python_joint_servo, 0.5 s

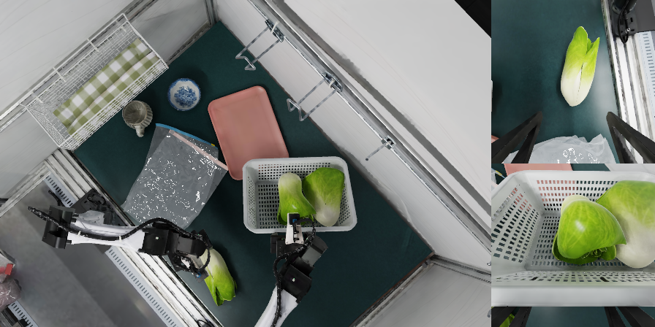R joints 13 113 102 -56 -17 -33, 446 -156 156, 30 36 -88, 76 -65 -1, 88. L joints -51 89 68 -45 19 41, 181 -11 140, -2 -51 -86, -99 11 -5, 92. Camera 420 9 1398, 6 8 -100, 74 -67 -1
right.servo_j([0.226, 1.972, 1.778, -0.971, -0.291, -0.576])
right.gripper.move(0.088)
left.servo_j([-0.894, 1.551, 1.189, -0.780, 0.328, 0.720])
left.gripper.move(0.092)

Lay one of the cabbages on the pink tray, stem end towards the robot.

right.servo_j([0.226, 1.972, 1.778, -0.971, -0.292, -0.576])
left.servo_j([-0.925, 1.644, 1.278, -0.824, 0.351, 0.724])
left.gripper.move(0.093)
